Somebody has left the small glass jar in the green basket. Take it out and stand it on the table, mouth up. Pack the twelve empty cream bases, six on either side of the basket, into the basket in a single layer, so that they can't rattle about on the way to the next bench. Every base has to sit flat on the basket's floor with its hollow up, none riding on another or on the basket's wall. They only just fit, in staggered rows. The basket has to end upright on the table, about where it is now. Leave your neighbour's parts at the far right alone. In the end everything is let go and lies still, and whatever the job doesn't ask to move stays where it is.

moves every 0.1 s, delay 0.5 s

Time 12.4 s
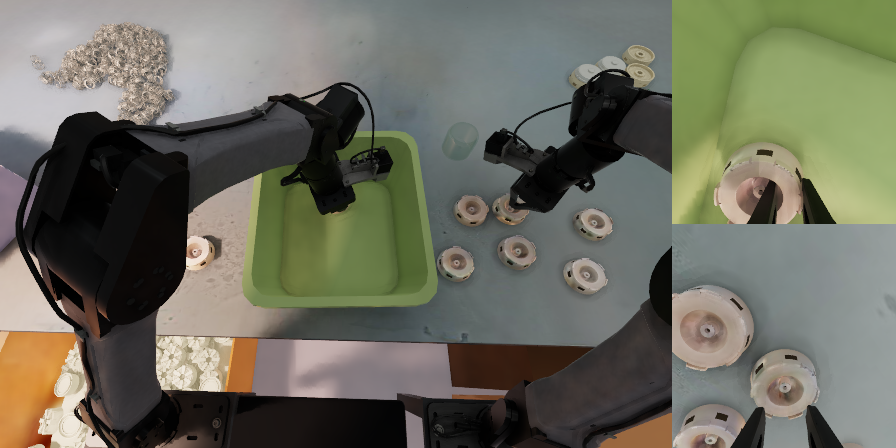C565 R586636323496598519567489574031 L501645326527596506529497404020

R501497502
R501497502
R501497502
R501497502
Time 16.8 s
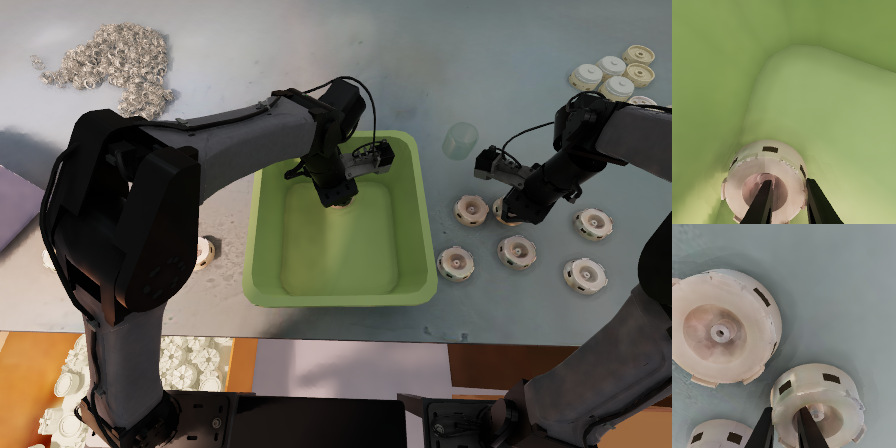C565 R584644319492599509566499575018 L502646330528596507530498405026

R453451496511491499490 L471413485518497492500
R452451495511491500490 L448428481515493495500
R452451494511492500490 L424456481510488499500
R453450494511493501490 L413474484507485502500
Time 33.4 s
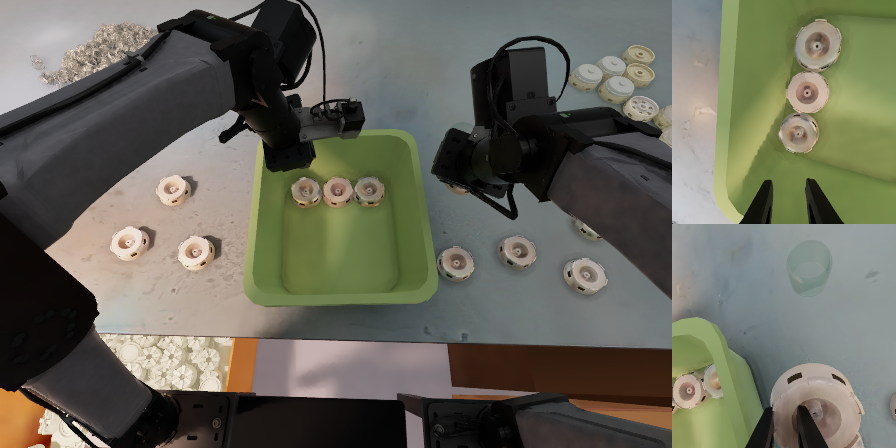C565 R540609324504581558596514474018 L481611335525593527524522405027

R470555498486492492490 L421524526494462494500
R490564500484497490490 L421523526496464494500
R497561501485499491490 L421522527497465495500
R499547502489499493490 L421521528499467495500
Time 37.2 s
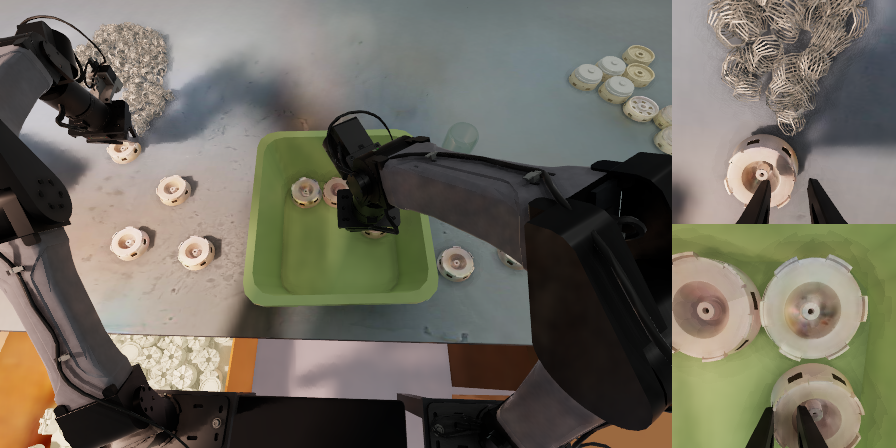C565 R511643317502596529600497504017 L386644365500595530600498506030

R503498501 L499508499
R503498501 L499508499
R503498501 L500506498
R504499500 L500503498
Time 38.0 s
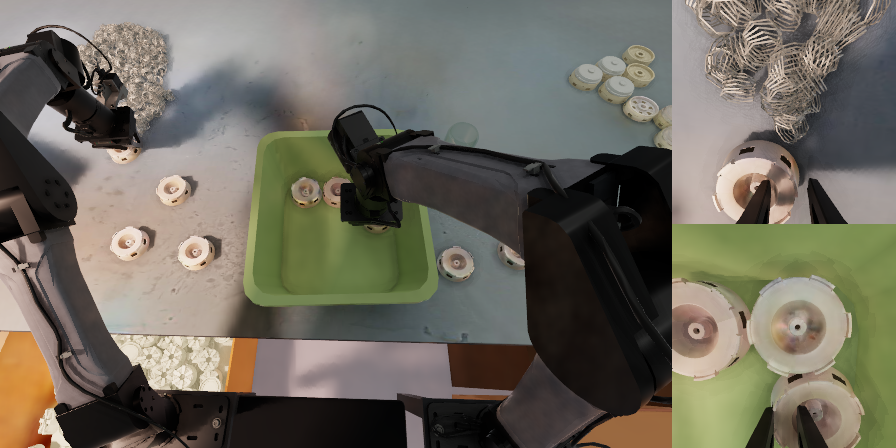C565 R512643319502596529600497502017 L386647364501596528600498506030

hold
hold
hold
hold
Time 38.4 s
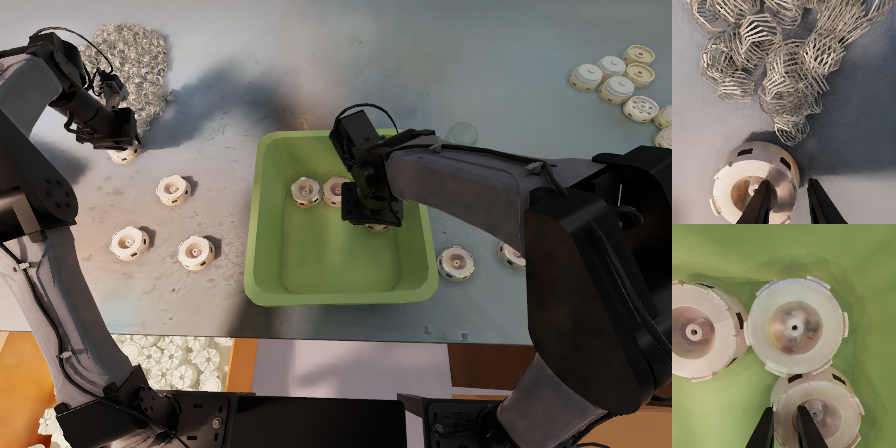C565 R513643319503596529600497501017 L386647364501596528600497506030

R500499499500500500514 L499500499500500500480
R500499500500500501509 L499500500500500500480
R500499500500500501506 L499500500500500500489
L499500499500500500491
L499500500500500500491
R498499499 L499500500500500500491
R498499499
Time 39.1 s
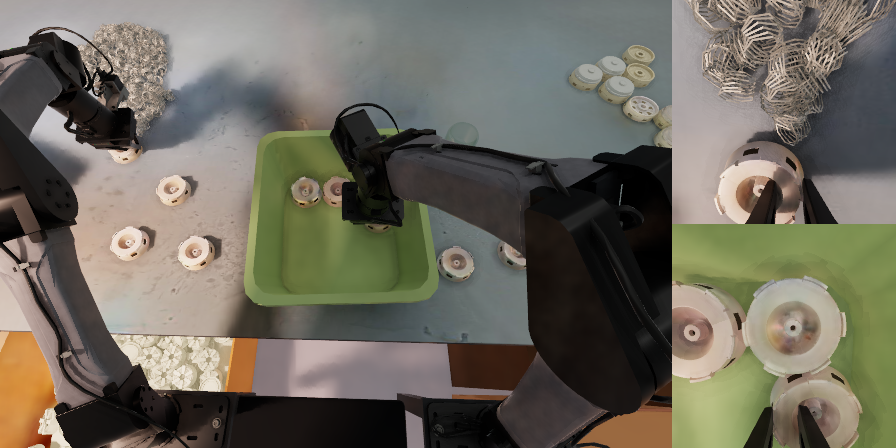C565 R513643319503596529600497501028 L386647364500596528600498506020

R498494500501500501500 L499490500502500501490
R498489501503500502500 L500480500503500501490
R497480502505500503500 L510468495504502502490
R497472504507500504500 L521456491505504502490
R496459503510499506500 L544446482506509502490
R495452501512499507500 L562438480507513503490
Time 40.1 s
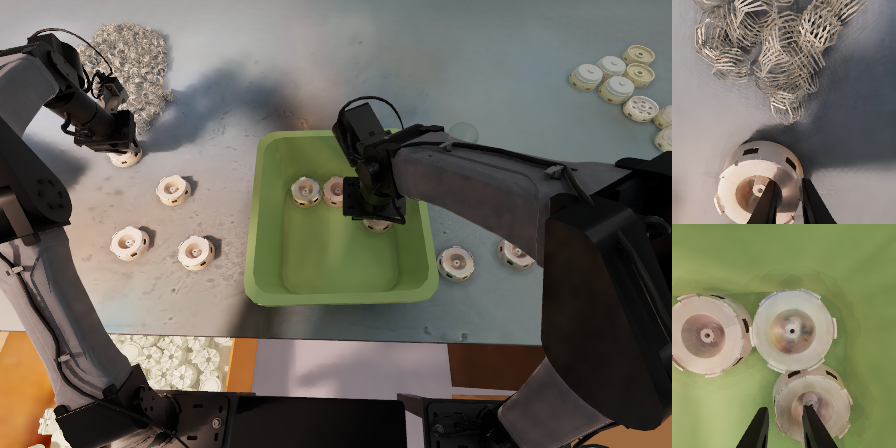C565 R513636321500594534600500500026 L389644359501597525600497506020

R566470494513514503500 L579449478519522501490
R580489501511518500500 L581449478520524501490
R584505504508520497500 L583453476521525499490
R582510506506521496500 L584455476521527498490
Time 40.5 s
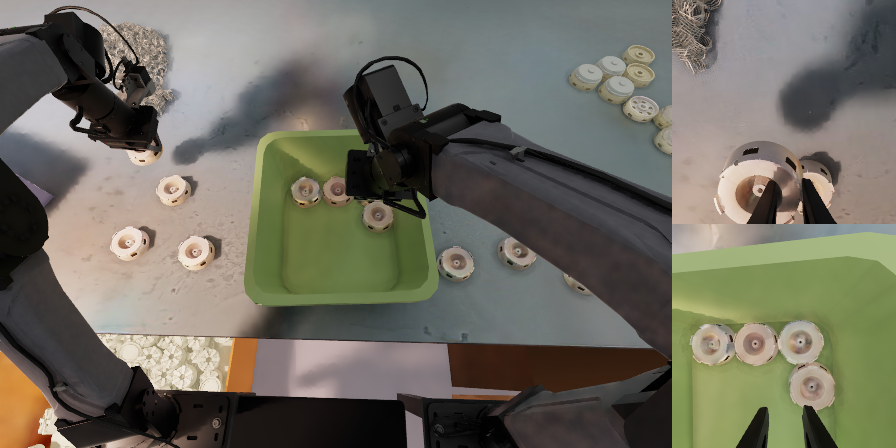C565 R512613322489584553599512502026 L415629348505596528599499486020

R581512508505521496500 L585463474519527497490
R581513509504521495500 L587468472517528496490
R582518508502521495500 L589476470514529495490
R581521508499521495500 L588480469512529495490
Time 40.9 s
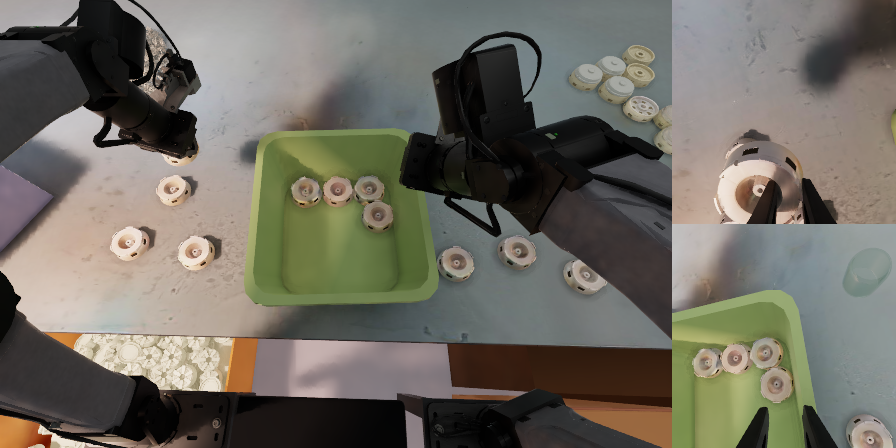C565 R537606320499578562597515482026 L440616339512592538593504463020

R581528508497521496500 L588489468509529495490
R581534508494520496500 L588495467507528495490
R582529510496519496504 L576519471500524498490
R584523513498518495500 L565543476494520502490
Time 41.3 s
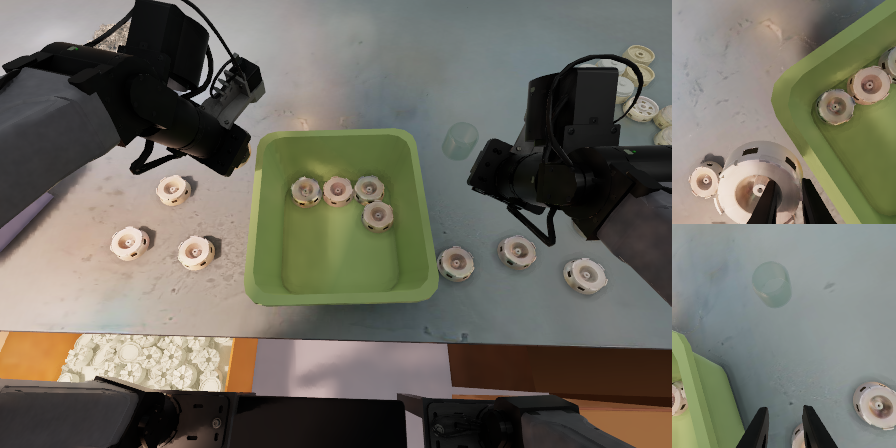C565 R564610320518578559589513457026 L468609328525587543578508438020

R581518515500516495500 L541567488488512507490
R578518514500514495500 L525573496486507508490
R559523512498510496500 L515559501489504506490
R542528511496506497500 L514545503493503503490
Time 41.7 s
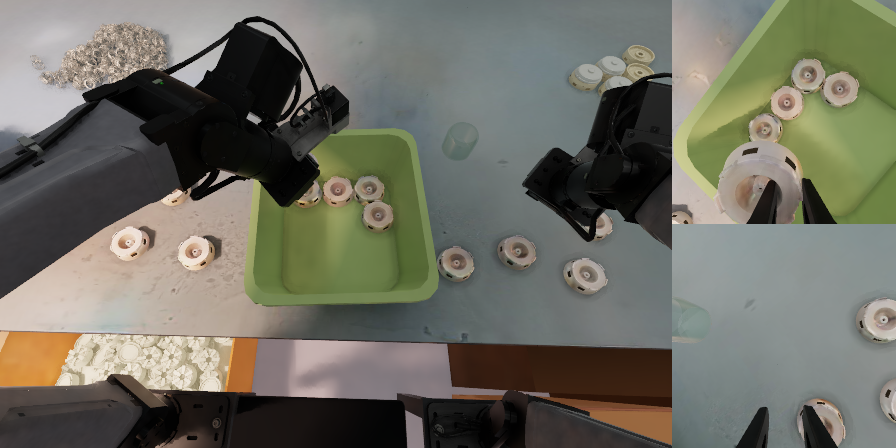C565 R590621319531584545575507434027 L495609316538585536556510418020

R523529509495502498500 L515527504496503500490
R515528507495500498500 L515519505498503498490
R510518506497500497500 L514508505500503497490
R510509506499500496500 L513502503501503496490
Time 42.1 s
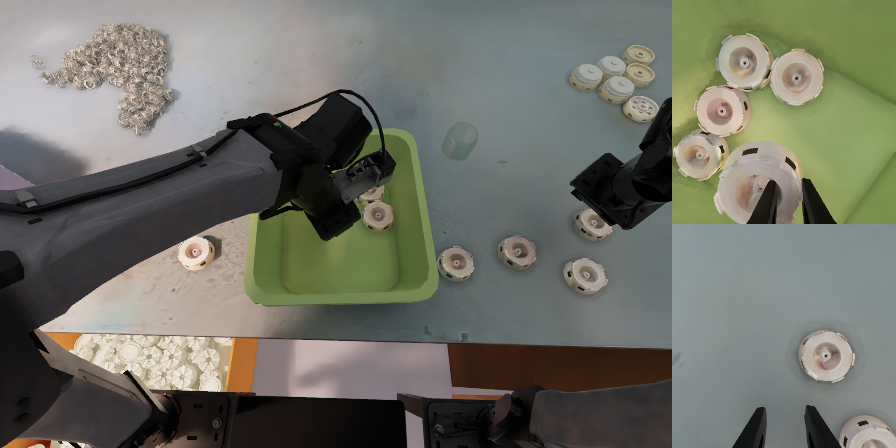C565 R614628320539585535561505421029 L500636311526595515548501412020

R510503507501500495500 L513496502502503495490
R510502507501500495500 L513495502502502495490
R510503506501500495500 L513495502502502495490
R509503505500500495500 L512495502502502495490
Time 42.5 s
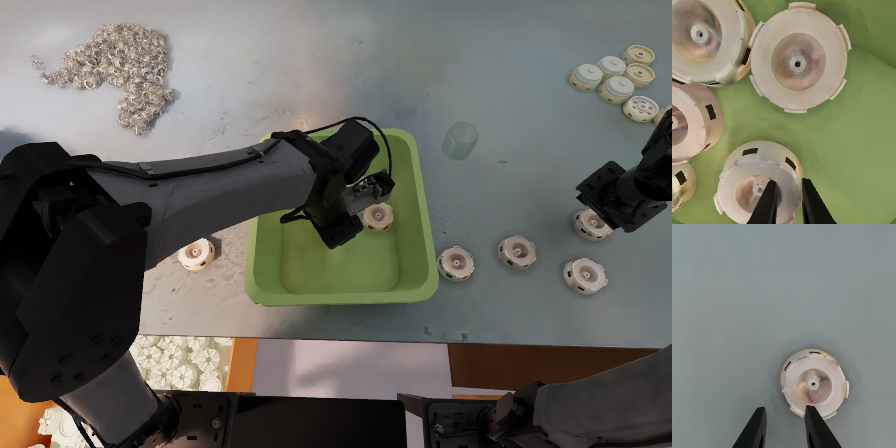C565 R617636321536588529560502420029 L501645311521597509548498412020

R508503504500500496500 L510495502502502496490
R506503502 L508496501501502497490
R504501502 L506497500
R502499501 L504498499
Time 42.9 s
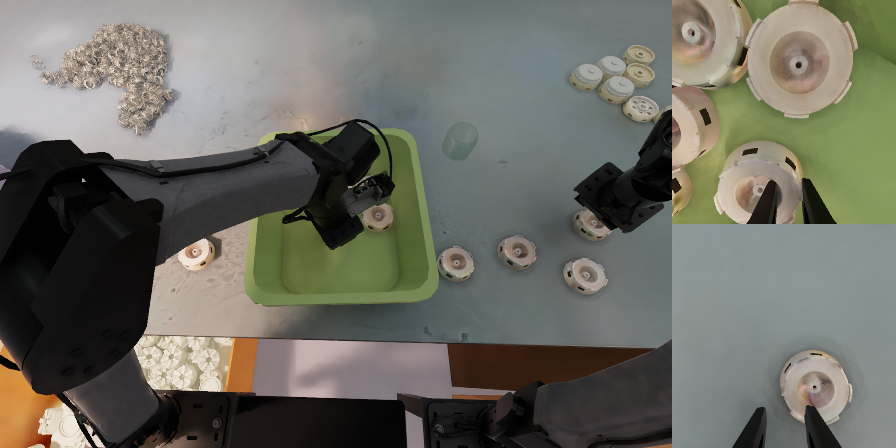C565 R617636321537588530560502420029 L501646311521597509547498412020

L502499499
hold
hold
hold
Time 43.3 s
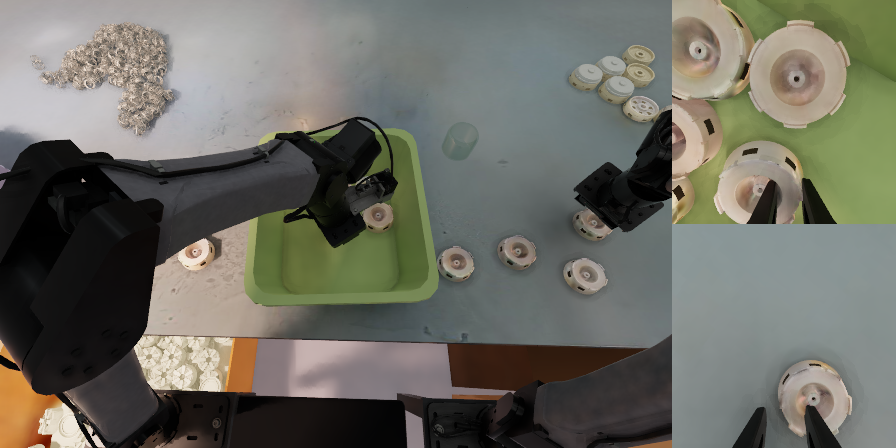C565 R619637322540587530560500420029 L503645312524596510547498412020

R501504500499501501500 L500502500
R502508500 L501503501
R501514499497501502500 L503505503
R500519496496501503500 L504507505
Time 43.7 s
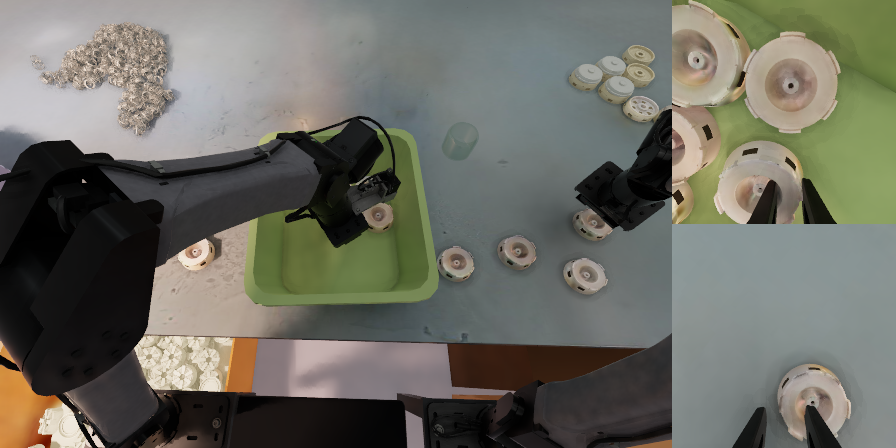C565 R620637323541586530560499420029 L504644312525596510546498411020

R499518496496501503500 L505510506
R499515496496501503500 L504511506
R499509498 L504510505
R500504498 L504508505
R499503497 L504503505
R499502496 L504498505501500499490
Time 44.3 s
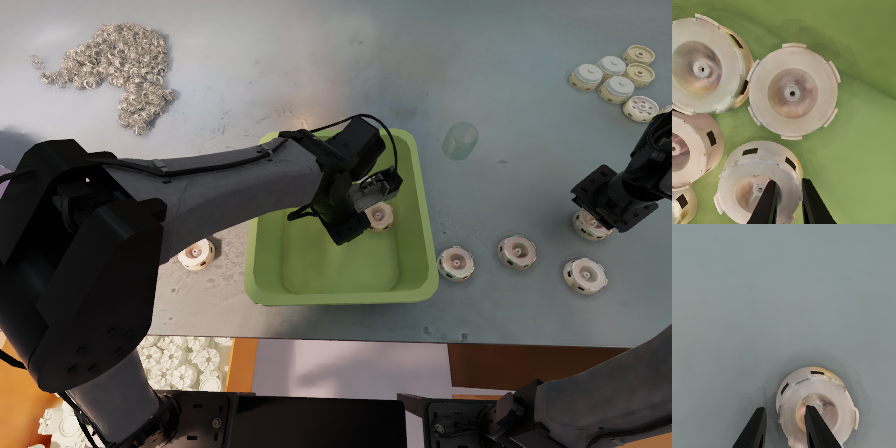C565 R620642322539588527560498420029 L505645313526596511546498411020

R498503497 L502498503
R498502497
R498502497
R499502497
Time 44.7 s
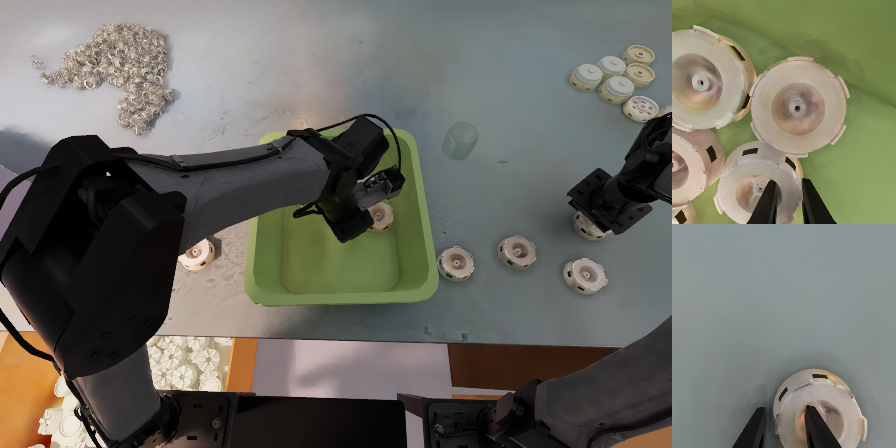C565 R620644323538589526560497420029 L507646316526596511546498411020

R499502497
R498502497
R498502497
R498502498
R498501498
R499501499
hold
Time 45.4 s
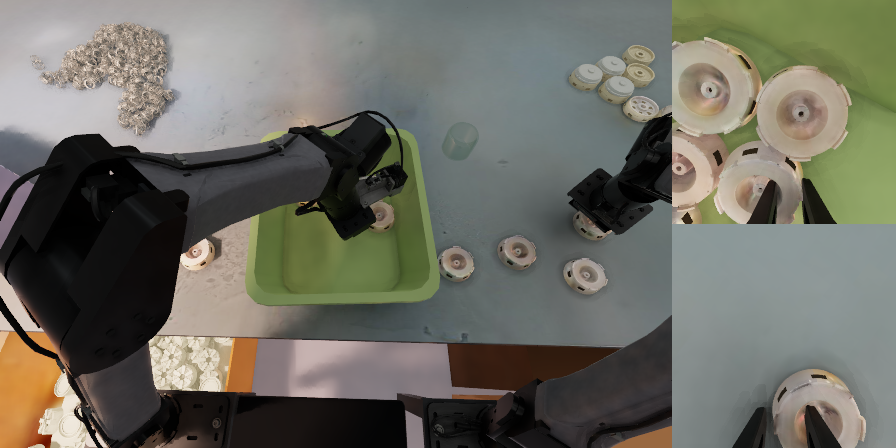C565 R620644322538589526560497420029 L507645316526596511545498411020

hold
hold
R499500500501500500480 L500501500500499500514
R500500500501500500480 L500501500500499500507
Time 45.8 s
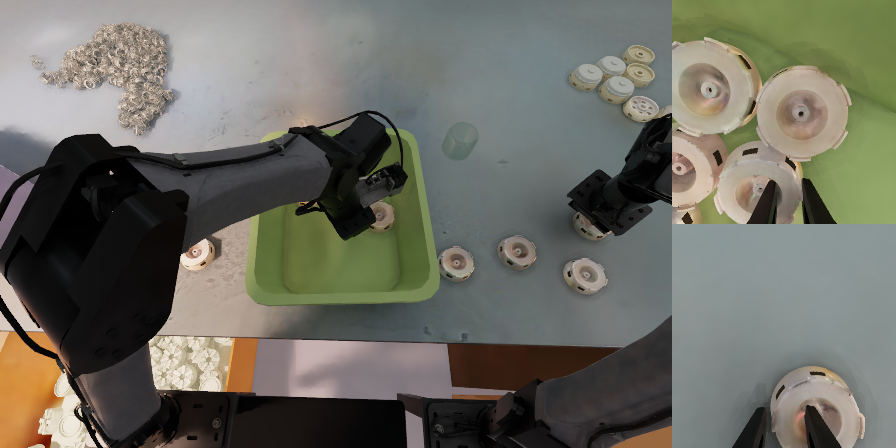C565 R620644322538589525560497420029 L507645316526596511545498411020

R499500500500500500489
R499500500501500500491
R499500500501500500492
R499501500500500500492
hold
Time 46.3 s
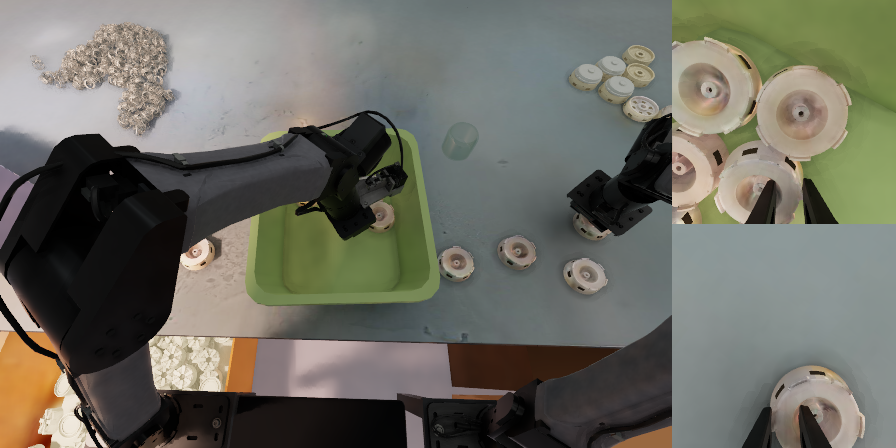C565 R620644322538589525560497420019 L508645316526596511545498411029

R499491500502500499490 L500495500501500500500
R499481500504500497490 L501490501502500499500
R489469500507497496490 L502480502504500497500
R479457500509495495490 L503470504506500495500
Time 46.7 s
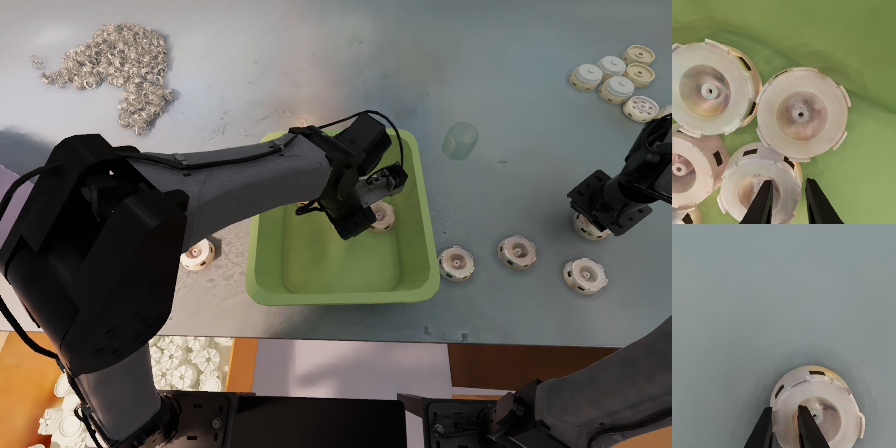C565 R620644322538589525560497420019 L508645316527596512545498411026

R458446502511490494490 L502453503509499493500
R438443506512484494490 L501436503512499490500
R421448504512480495490 L493416501516497487500
R416452500512478495490 L484408497517495486500
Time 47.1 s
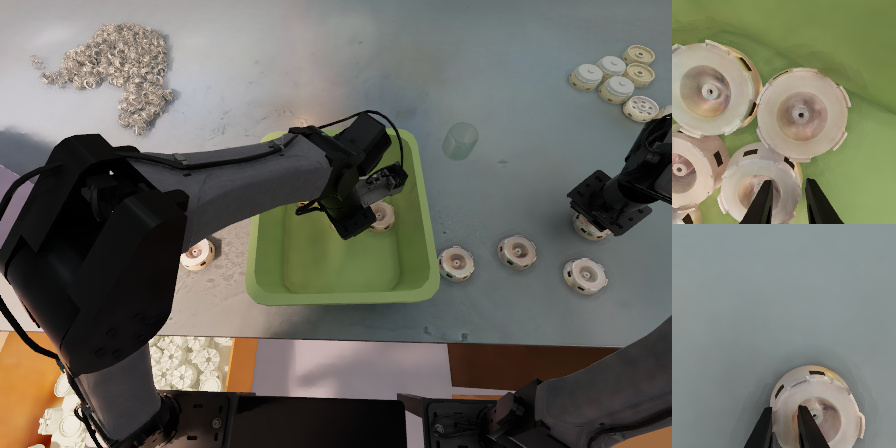C565 R619644321537589524560497420019 L508645316527596512545498411026

R417455496513477496490 L457423493513485487500
R418455495513477497490 L433441492508475488500
R418456495514476498490 L410471494501463491500
R418457495514475499490 L404487496498457491500
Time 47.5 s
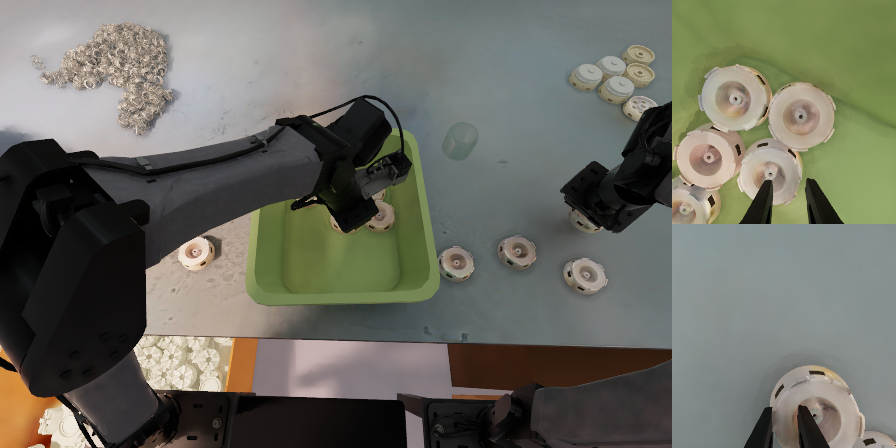C565 R603629321538584539570502429019 L510631318535591521545503411026

R416462493512474500490 L403501495496453492500
R415466492510474501490 L402508494495451492500
R413474492507473501490 L402514494495449493500
R413479492505473501490 L403519493494448493500
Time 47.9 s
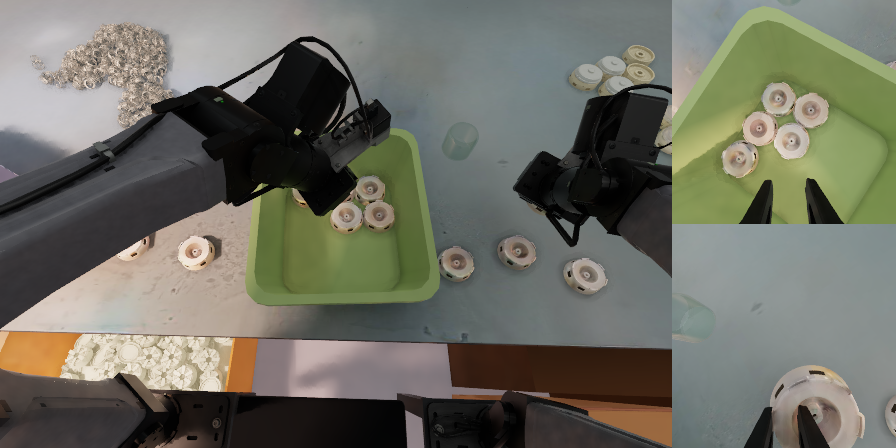C565 R576616321528576559587507450019 L495608318542582539561506421026

R413481494503474501490 L405526492492447494500
R412481498503475501490 L407530491491447495500
R410484500502476500490 L408533490490446495500
R410489499501477500490 L409537489488446495500
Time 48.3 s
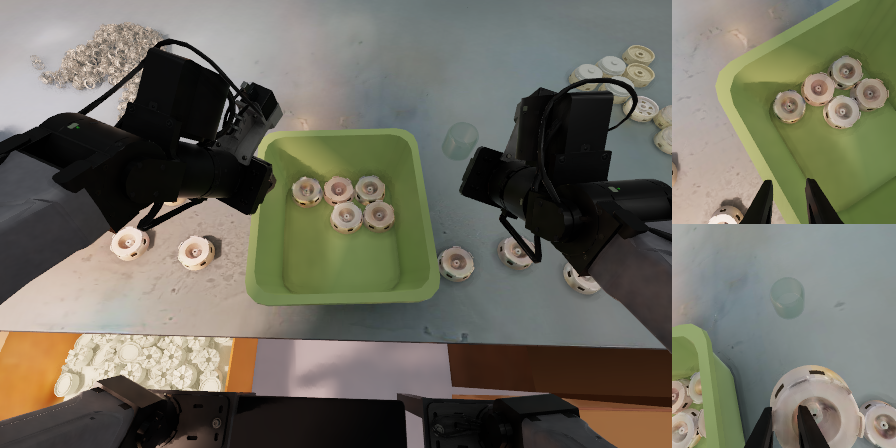C565 R543607319504570571598511484019 L462610318525581553593495464026

R410493498500479499490 L413542489487448495504
R411496499500480499490 L418542488487451495500
R425520498496485496490 L438537491488462497500
R441542498492488492490 L454532496490472499500
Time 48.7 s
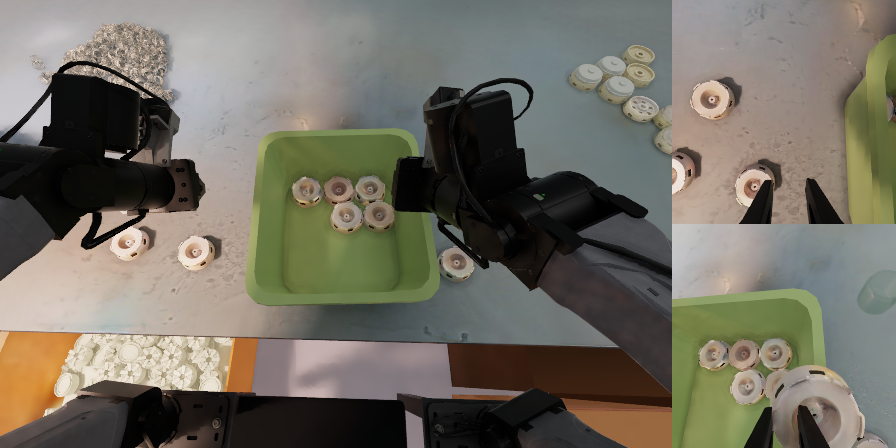C565 R518606317485570569599511510019 L436616318505585553599487511026

R464561499489493489490 L473525500492483500500
R478566501489496488490 L482522499492490501500
R487554501491498490490 L487512498495493502500
R489541502494498492490 L489504498498495503500
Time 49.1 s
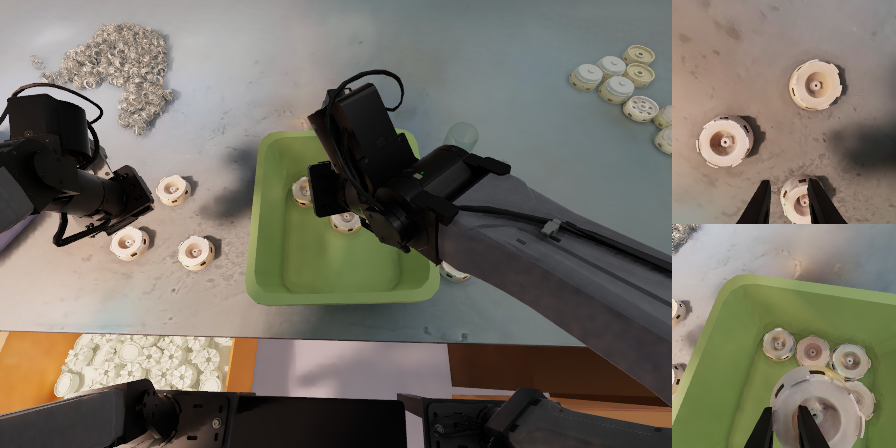C565 R490609316471574561594509533019 L410631314489593535580487559030

R489526502497498495490 L490499498499496504500
R490518502498498497490 L490498498499496504500
R491508502 L490498497499496504500
R491500503 L490499496499496504500
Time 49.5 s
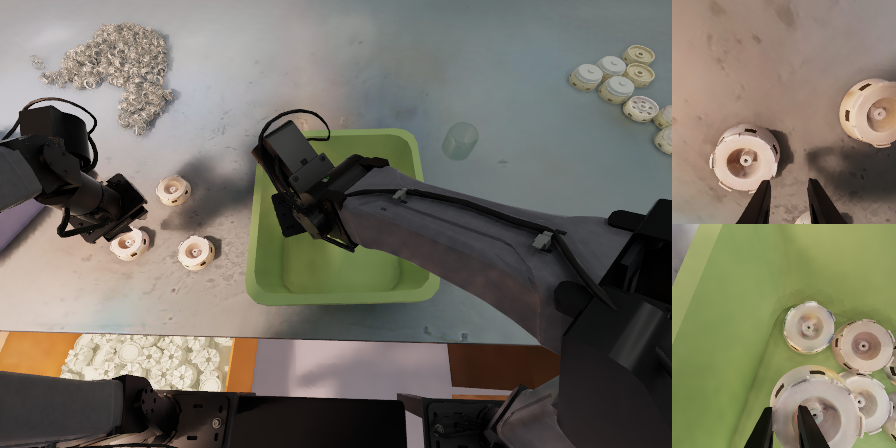C565 R484635314482587546593500537019 L406640314489596525572491569030

R491495503 L492499496499497503500
R491494503 L494500497499498502500
R491494503 L497500498
R492496502
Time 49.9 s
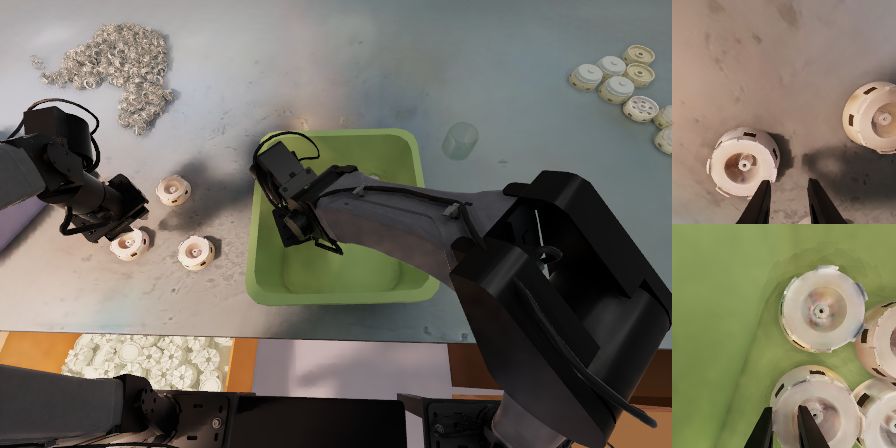C565 R484643314486590541593498537019 L406640315488596525572491569030

R495498501
R498501500
hold
hold
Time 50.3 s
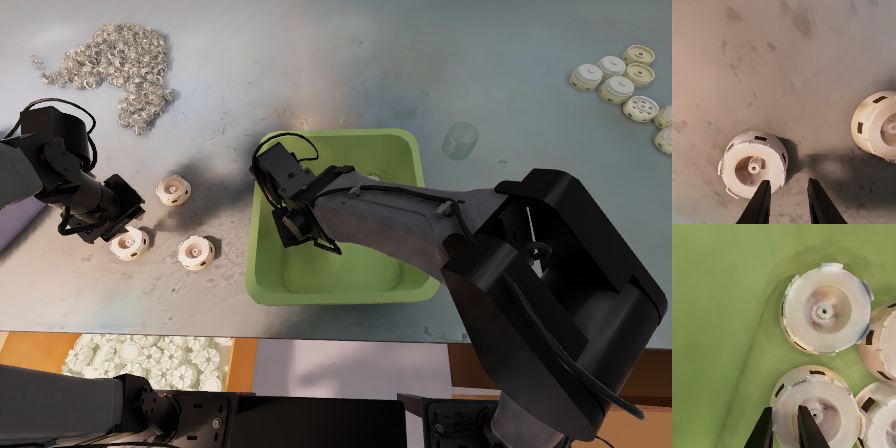C565 R483642315485589542593498537019 L404640314485596524570493571030

hold
hold
R502502503500501499490 L499505496498499499500
R504504505 L497510494496498499500
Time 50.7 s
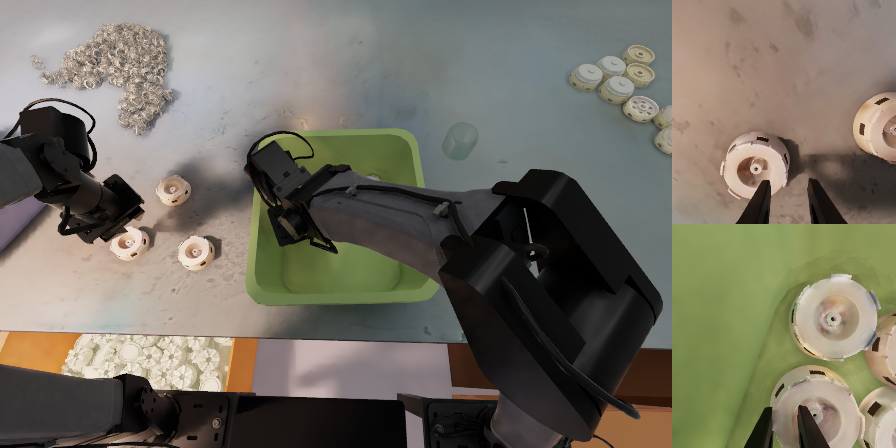C565 R481642315484589542592498538019 L403640314485596524570494571030

R506504507500502499490 L498516492494499498500
R508503509500503499490 L500521492493499497500
R508501510500503499490 L502519493493500498500
R509501511500503499490 L502517494494500498500
R510500510500503500490 L502511496496500499500
R511499508500503499490 L502506498
R509499506 L501502499
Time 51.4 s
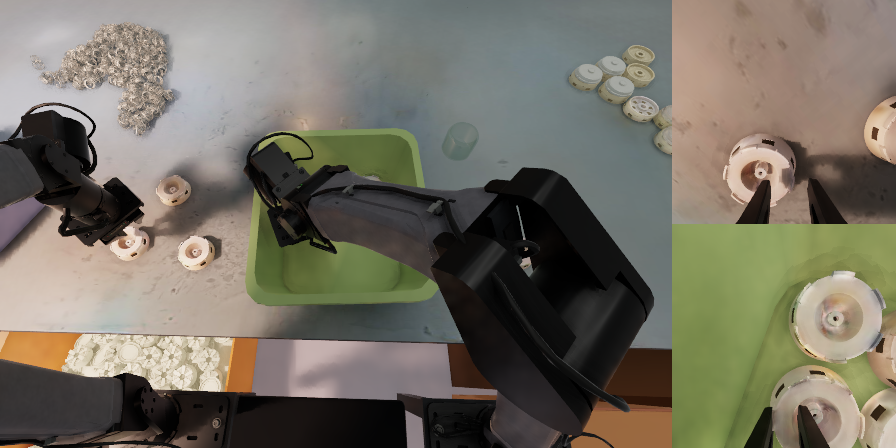C565 R481643315485590542592498538019 L402643312486597519569496573030

R507499505 L501502499
R507499505 L501502499
R507499505 L501502499
R507499505 L501502499
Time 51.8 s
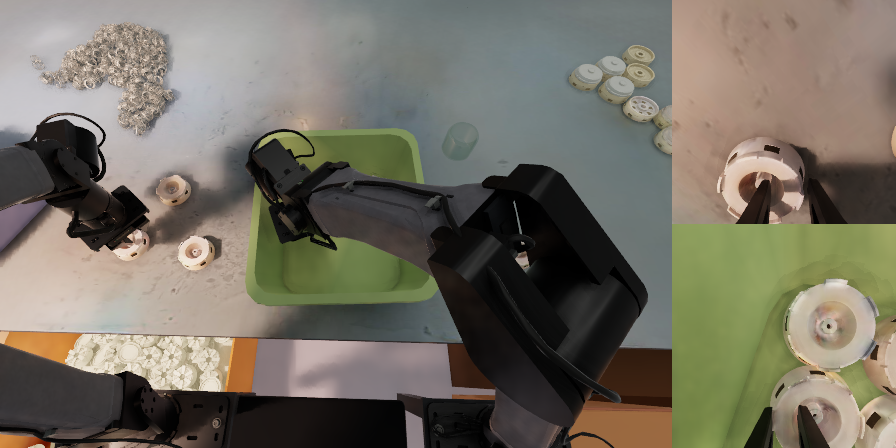C565 R482643317486589542593498537019 L403647311487598515568498573030

R507499505 L501502499
R507500504
R506500502
R504500501
R502500499
hold
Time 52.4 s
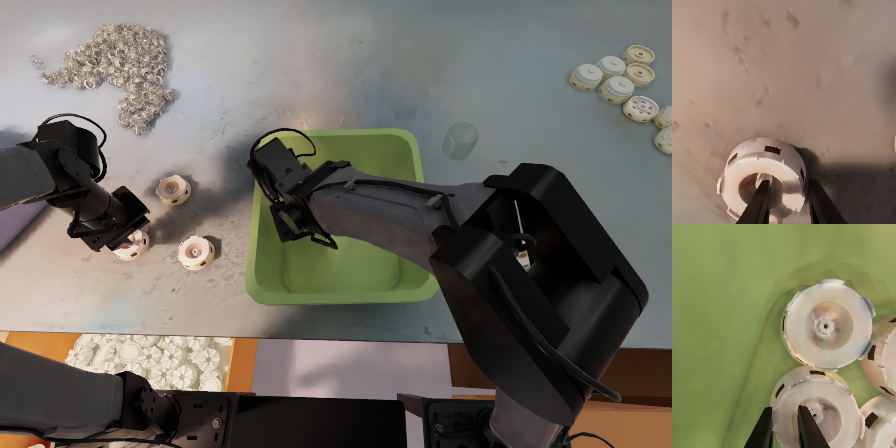C565 R482643317486589542593498536019 L403647311487598514568498573030

hold
hold
hold
hold
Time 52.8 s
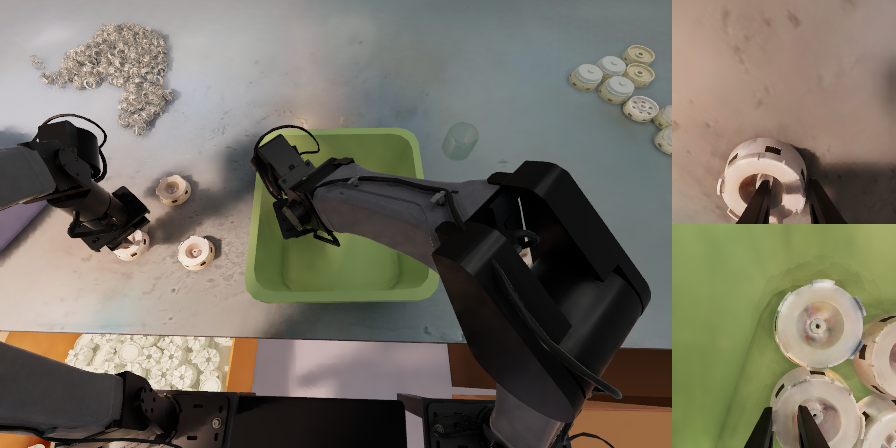C565 R483643318486589543594497535019 L403647311487598514568498573030

R501500499500500500514 L501500500500500499480
R501500499500500500507 L501500500500500499480
L501500500500500500490
R500501498 L501500500500501500493
R499501497 L500500500500500500492
R499501498 L500500499500500500492
R499501497
R498496498500500501500 L500490500503501501490
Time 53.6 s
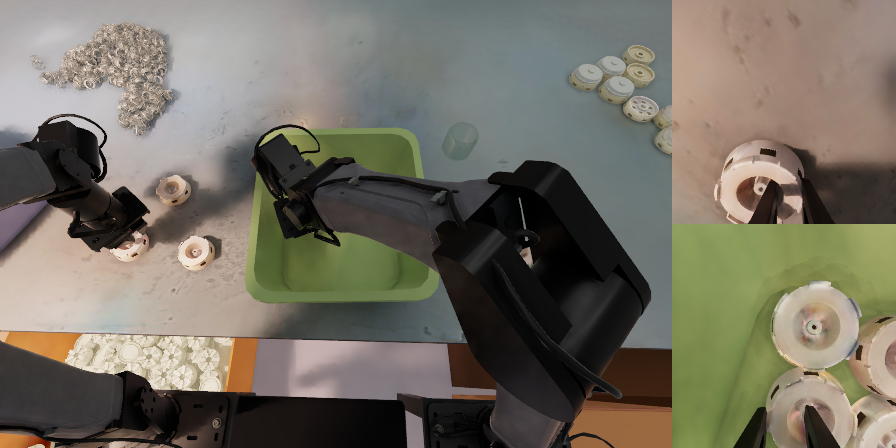C565 R484643318487589543594497535026 L403647311487598514568498573019

R498490499501500502500 L500481500506500502490
R497482500503500504500 L510467500511504503490
R496473501505500505500 L519455500515507504490
R497457502507500508500 L542447497519515505490
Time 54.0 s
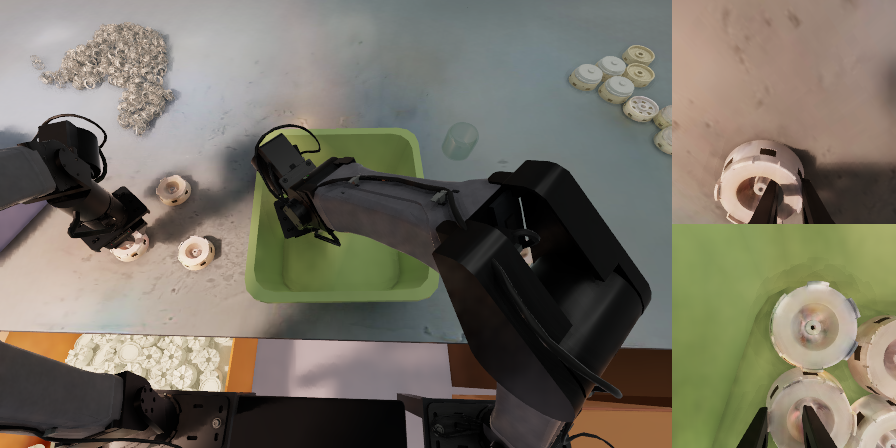C565 R484643318487589543594497535025 L403647311487598514568498573019

R499444502510500510500 L561448496519522504490
R504429499512501513500 L574450492520527503490
R510419498514501514500 L576450491520529502490
R531423494514501512500 L575452488519529500490
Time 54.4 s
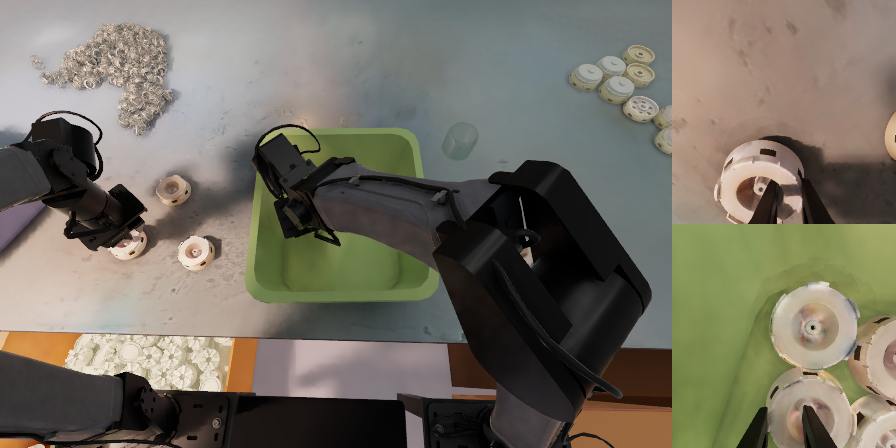C565 R484642319487589544594497535025 L404641311485596522569495572019

R549432490513501509500 L575452488518530499490
R568456485510501504500 L576457488515530497490
R574474482508501500500 L577460488513530497490
R576490479506501497500 L581463490509530497490
